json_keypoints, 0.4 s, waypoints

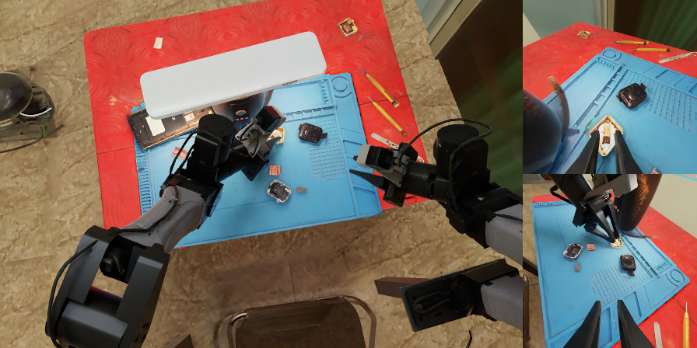R 273 -186 64, 53 65 -55, 82 -55 13, 22. L 384 -51 22, 34 -77 -54, -91 -41 1, 21. Camera 140 37 817, 22 -6 -97, -27 -96 0
{"right": {"points": [210.4, -263.9, 130.0, 256.0, -174.1, 61.6, 290.8, -197.4, 67.2]}, "left": {"points": [343.1, 41.5, 86.3, 364.9, -59.6, 22.3, 402.1, -43.2, 21.9]}}

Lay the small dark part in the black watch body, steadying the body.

{"right": {"points": [216.7, -183.1, 126.2, 243.2, -91.8, 49.9, 280.5, -111.8, 50.7]}, "left": {"points": [321.3, 59.6, 141.2, 349.0, -32.8, 66.8, 385.3, -12.3, 66.6]}}
